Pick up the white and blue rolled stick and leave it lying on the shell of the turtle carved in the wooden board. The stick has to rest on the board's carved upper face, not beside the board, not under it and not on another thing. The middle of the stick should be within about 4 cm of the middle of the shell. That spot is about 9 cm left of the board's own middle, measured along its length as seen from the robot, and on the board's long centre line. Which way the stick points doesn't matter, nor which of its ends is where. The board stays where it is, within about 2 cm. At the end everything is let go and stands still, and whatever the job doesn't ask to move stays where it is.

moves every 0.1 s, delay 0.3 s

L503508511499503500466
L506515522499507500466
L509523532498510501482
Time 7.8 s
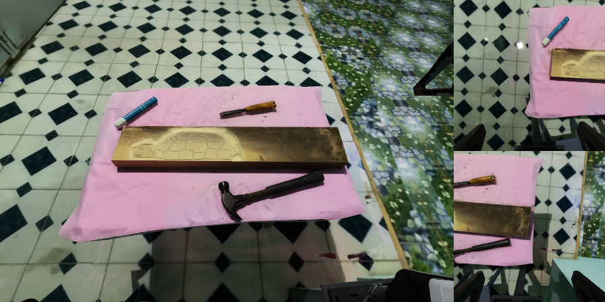C558 R584551313497589546600498510095 L413552301499589546600496508095

L511527538498512501500
L511526540499513501500
L510525540500513502500
L511525540501514502500
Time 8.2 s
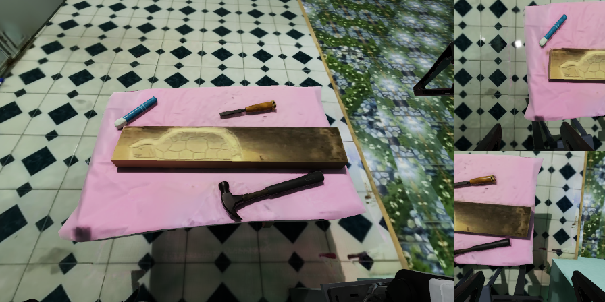C558 R584551313497589546600498510095 L415557306502590544600496503061

L512525540500515501500
L509517528501511501500
L509517529501511501500
L511516531502512501500
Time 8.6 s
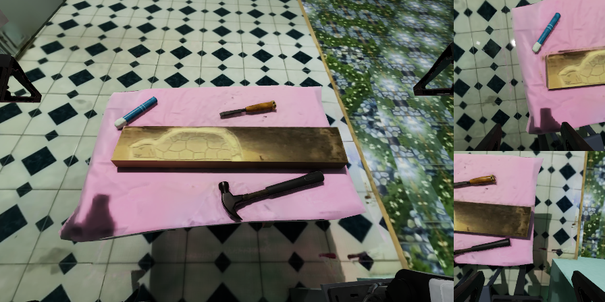C558 R584551313497589546600498510095 L418565317506591541600497492061

L513522536500514500500
L514526540499514500500
L514523541501514500500
L514520540502515501500
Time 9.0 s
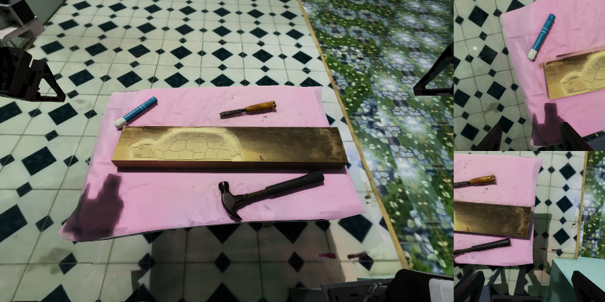C558 R584551313497589546600498510095 L420572325509592539598498482061

L511510528503511500500
L511512528502512500500
L512515529502512500500
L514522536501514500500
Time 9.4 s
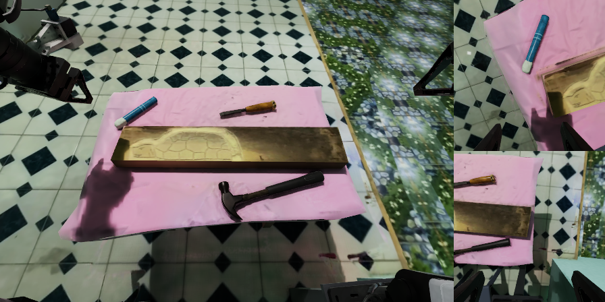C558 R584551313497589546600498510095 L424583336513593534595497470061

L516529535499515500500
L515530533499515500500
L514527529500514500500
L512518523501512500500
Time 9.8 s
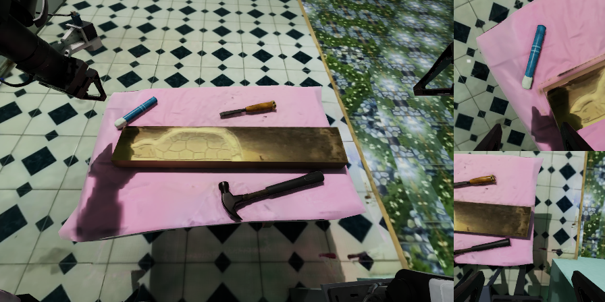C558 R584551313497589546600498510095 L426588344516593533592498461061

L511515518501510500500
L510513515501509499500
L509514513500508499500
L509514511499508499500
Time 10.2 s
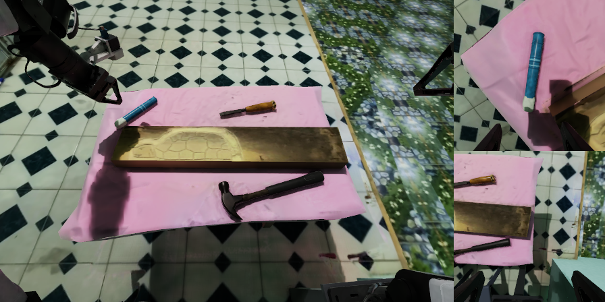C558 R584551313497589546600498510095 L430599354519594528586498449061

L508512509499507499500
L509510507500506499500
L508509505500505499500
L508509506500505499500
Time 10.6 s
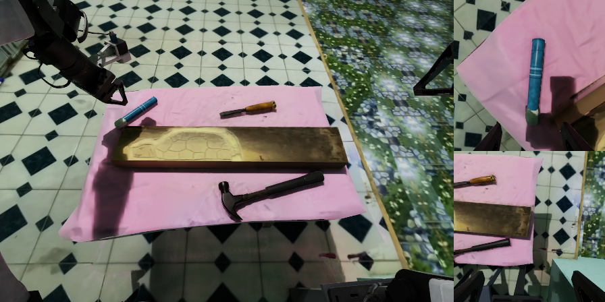C558 R584551313497589546600498510095 L431603357520594527583498444061

L508511506499505499500
L507511505498505498500
L507507504499504498500
L506503502499503498500
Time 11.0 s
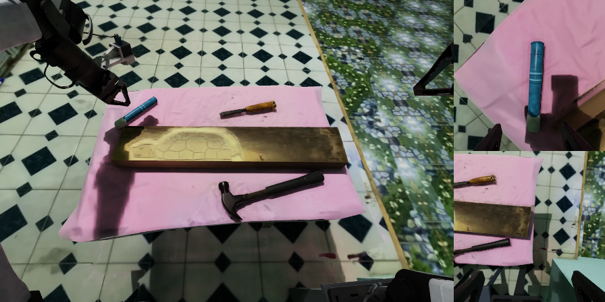C558 R584551313497589546600498510095 L432605358521594526581499442061

L506501500499503498500
L506501500
L506502500
L505502500
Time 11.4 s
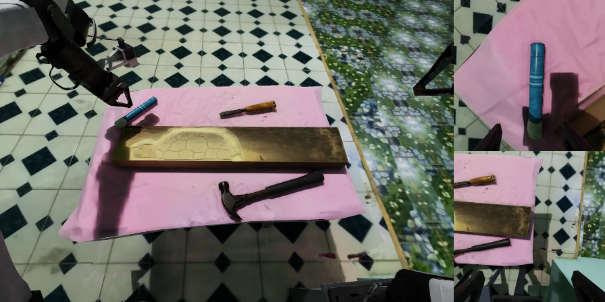C558 R584551313497589546600498510095 L432607359521594526580498440061

L505502500
L505502500
L505503499
L505503499
L505503499
L505503499
L505503499
L507515500
L509524501498502499500
L510531502
L509529500
L507526501
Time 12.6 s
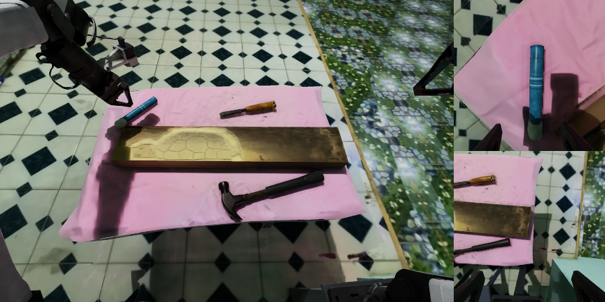C558 R584551313497589546600498510095 L433607360522594526579498439061

L505521503499501499500
L504519503
L505519501
L505519500
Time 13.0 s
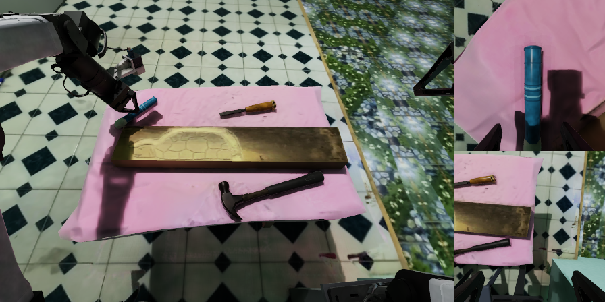C558 R584551313497589546600498510095 L435614361522594525578498438061

L506519499
L506519499
L505518498
L505515497
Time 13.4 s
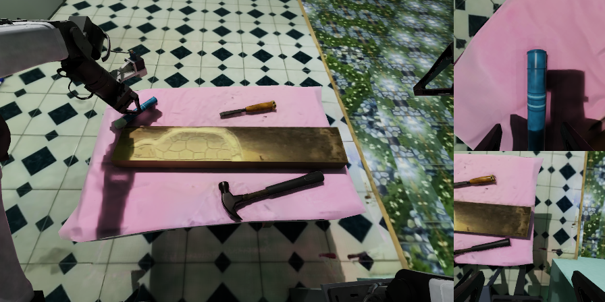C558 R584551313497589546600498510095 L435617362523594526578498438061

L504513497
L504511496
L503511496
L503510495
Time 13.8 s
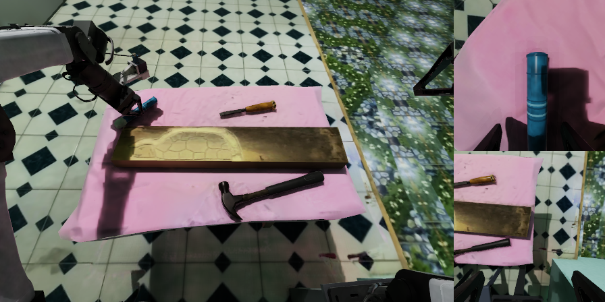C558 R584551313497589546600498510095 L436619363523594526578499437061

L503511495
L503511495
L503511495
L503511495
L503511495
L503509495
L503507496
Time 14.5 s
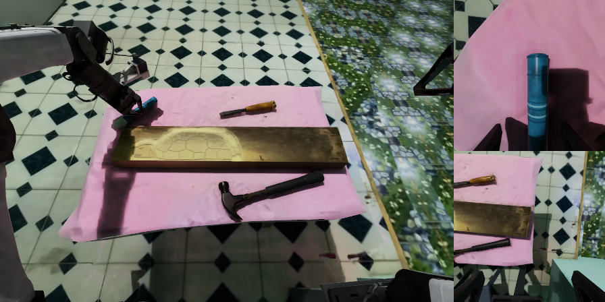C558 R584551313497589546600498510095 L436619363523594526578499437061

L503506496
L503506497
L503506497
L503505497
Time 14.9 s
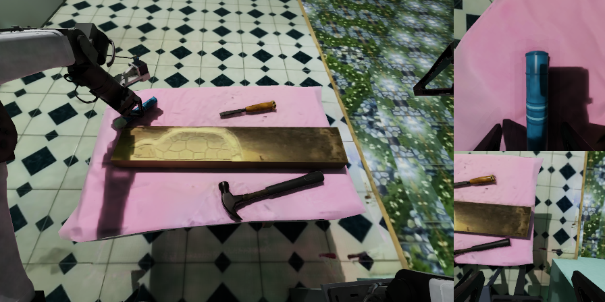C558 R584551313497589546600498510095 L436621363523594525578498437061

L503505497
L503505497
L503505497
L503505497
L502505497
L501505497
L501503498
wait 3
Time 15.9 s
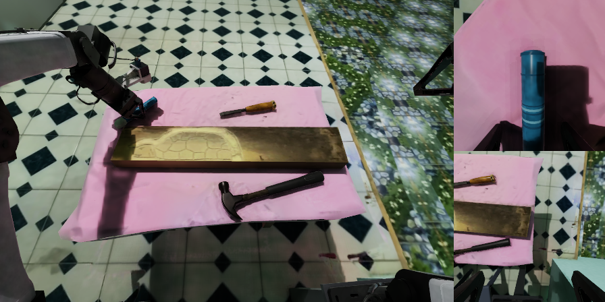C558 R584551313497589546600498510095 L437622362523594524578497437061

L500500500500500500460
L500500500500500500460
L500500500500500500460
L500500500500500500478
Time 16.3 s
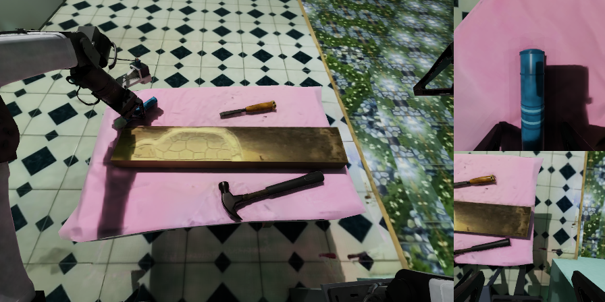C558 R584551313497589546600498510095 L437622362523594524578497437061

L500500500500500500482
L500500500500500500482
L500500500500500500482
hold
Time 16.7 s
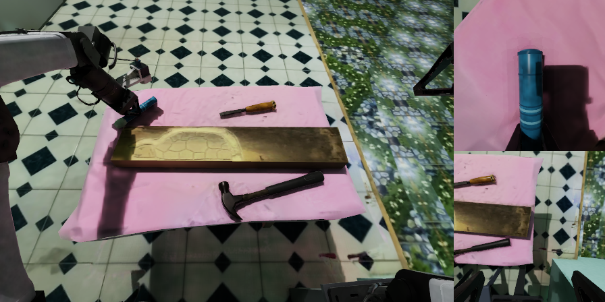C558 R584551313497589546600498510095 L437622362523594524578497437019

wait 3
L500487502
L500473504
L504452503
L507435502
L520435489
L531441475
L537456465
L537459464
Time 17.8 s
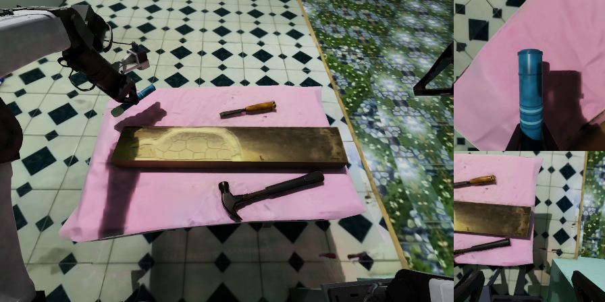C558 R584551313497589546600498510095 L438610365524594526578498437019

L531461469502498501490
L527467473504497502490
L527472476504496502490
L528476478505496502490
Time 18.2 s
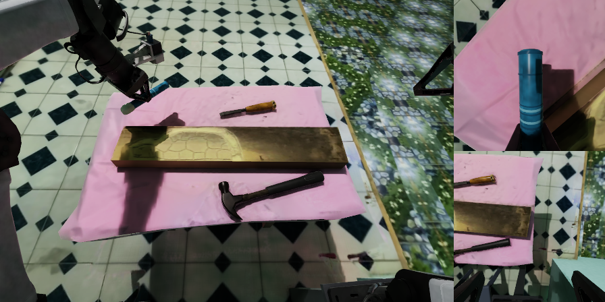C558 R584551313497589546600498510095 L450603357525595520576494435019

L530477481506497501490
L530478481507496501490
L529479483508496501490
L529482483508496501490
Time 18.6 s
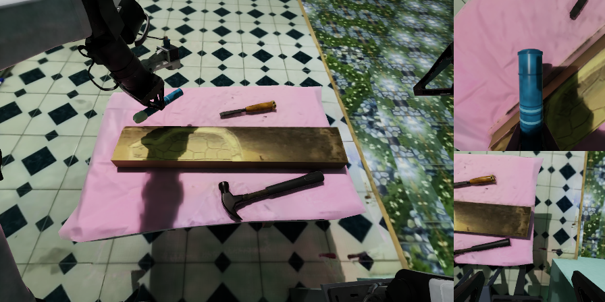C558 R584551313497589546600498510095 L463599346524595517576492435019

L530485485508496500490
L529488486508496500490
L524497490508496500490
L518503494508495499490
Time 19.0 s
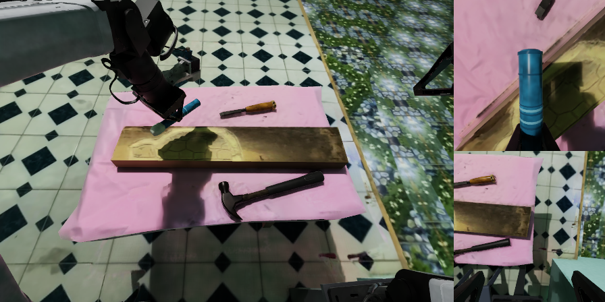C558 R584551313497589546600498510095 L474600338523596517575493435019

L512505499508495499490
L509501504509496499490
L505496510510497498490
L503494512510497498490
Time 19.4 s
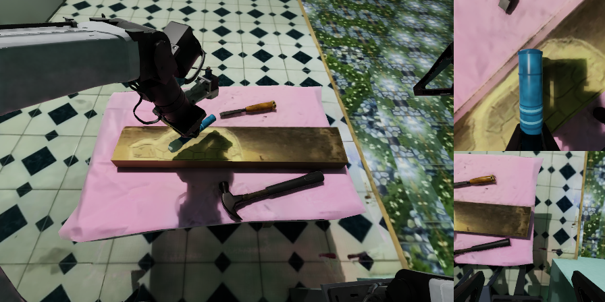C558 R584551313497589546600498510095 L484606329522596515576493435019

L499494512509497499490
L499493511508498499490
L499493510508498499490
L498495508506499500490
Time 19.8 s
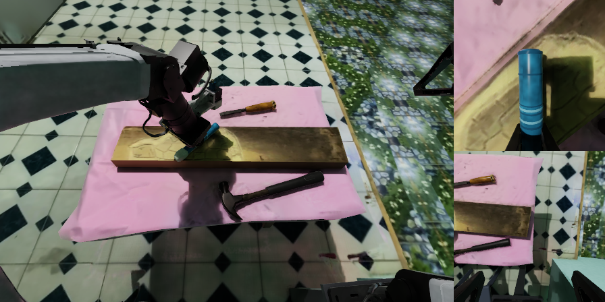C558 R584551313497589546600498510095 L486612328523596517577493436019

L497497506505499501490
L496499504504499501490
L495500503504499501490
L495499502503499502490
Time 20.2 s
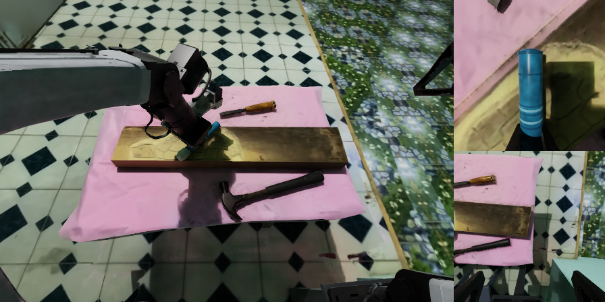C558 R584551313497589546600498510095 L487613330524595520577494436019

L494498501502499503490
L494498501502499503490
L494498501502499503490
L494498501502499503490
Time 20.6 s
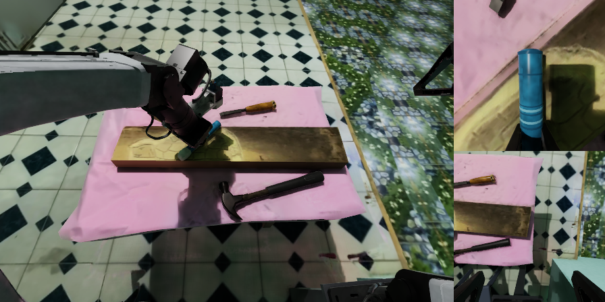C558 R584551313497589546600498510095 L487613330525594522577494436019

L494498501502499503490
L494498501502499502490
L494498501502499502490
L494498501
L494498501
L494498501
L494498500
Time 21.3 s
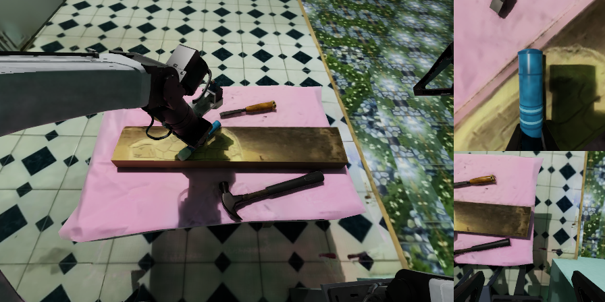C558 R584551313497589546600498510095 L487613330525594523577495436019

L495498500
L495499500
L496499500
L496499500
L496499500
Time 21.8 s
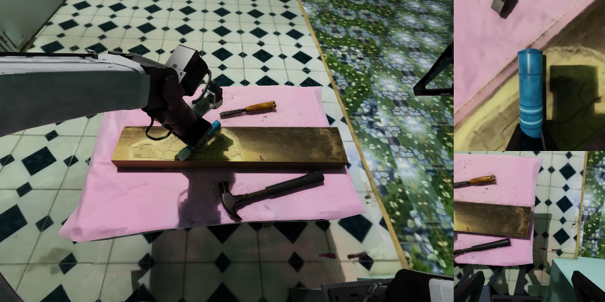C558 R584551313497589546600498510095 L487613330525594524577496436019

L496499500
L496499500
L496499500
L496498500
L497499500
L498499499
L498499499
L498499499
L498499499
L498499499
L498499499
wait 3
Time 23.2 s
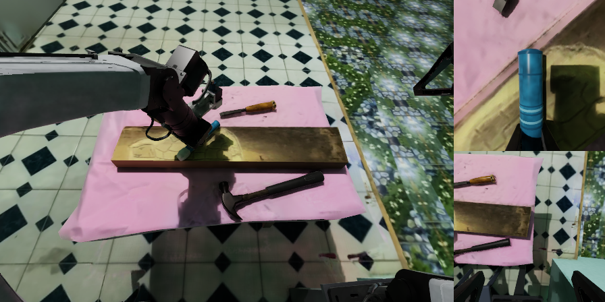C558 R584551313497589546600498510095 L487613330524594524577497437019

hold
hold
hold
L501498500499500500540
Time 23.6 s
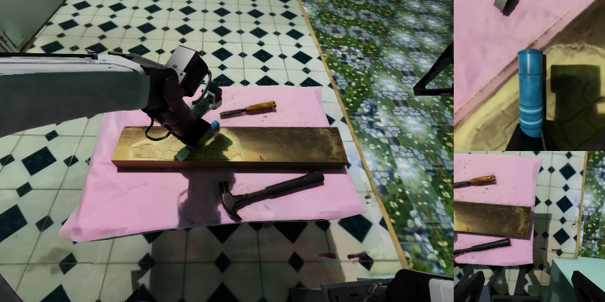C558 R584551313497589546600498510095 L487613330523594524577498437019

L501498500499500500540
L502498501500500499533
L502498504
L503498504
L503498504
L503498504
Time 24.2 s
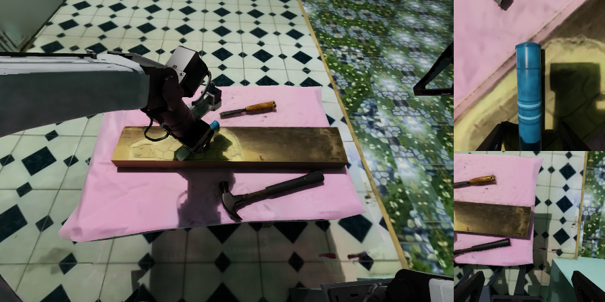C558 R584551313497589546600498510095 L486613329522595523577497437059

L503498504
L503486505
L503474505
L503456506
L505442507503500498500
L504435505503500498500
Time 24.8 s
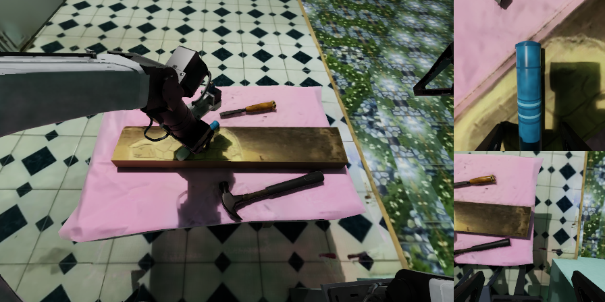C558 R584551313497589546600498510095 L486613329522595523577497437060

L501434500
L500453497
L499473496
L499489495
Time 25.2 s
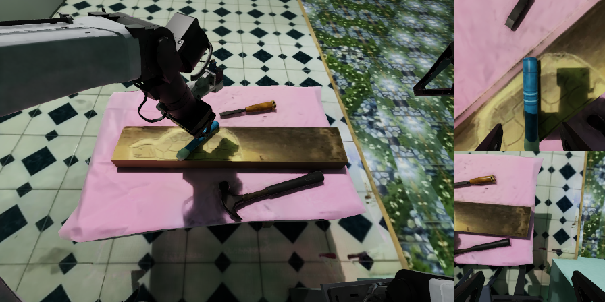C558 R584551313497589546600498510095 L487601331522595523577497437060

L500494499
L502492502
L503492504502500498500
L504491505503500498500
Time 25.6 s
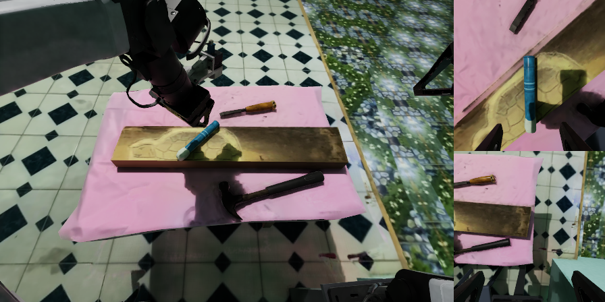C558 R584551313497589546600498510095 L486591330522595523577497437060

L504491505503500498500
L504491506503500497500
L505491506503500497500
L505491506503500497500
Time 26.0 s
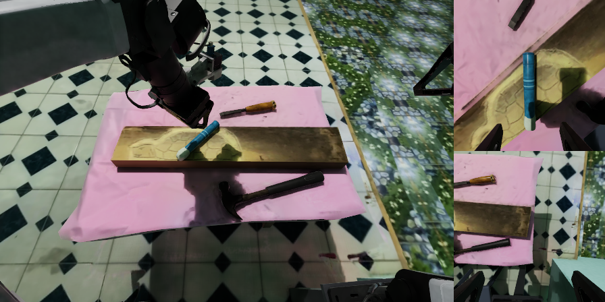C558 R584551313497589546600498510095 L486591329521595521577497437060

L505491506503500497500
L505491506503500497500
L505491506503500497500
L504491506503500498500
L503493505503500498500
L503496504
L502498502
L502498502
L502498502
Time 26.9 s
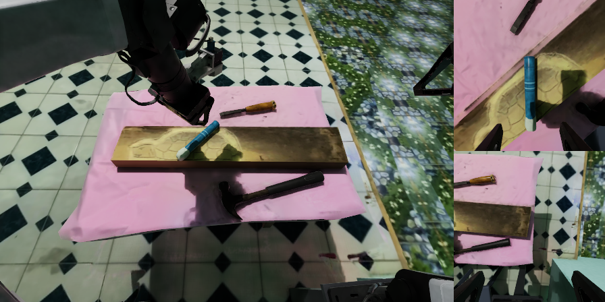C558 R584551313497589546600498510095 L486590330522595523577497437060

L502498502
L502498502
L502498502
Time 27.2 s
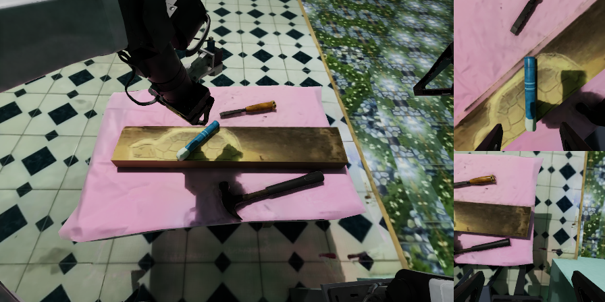C558 R584551313497589546600498510095 L486590330522595523577497437060

done
